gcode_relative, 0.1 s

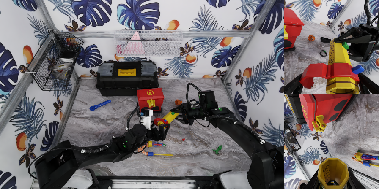R 310 -106 202, 30 78 -55, -47 -38 -80, 41. L 252 -31 200, 66 -71 -25, -49 -66 57, 92. Camera -122 54 900, 63 1 -78, 1 -100 0

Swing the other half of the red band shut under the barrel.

T1 G91 G1 X0.0 Y0.0 Z0.0 A0.0 B0.0 C0.0 S0.0
T2 G91 G1 X0.0 Y0.0 Z0.0 A0.0 B0.0 C0.0 S92.2
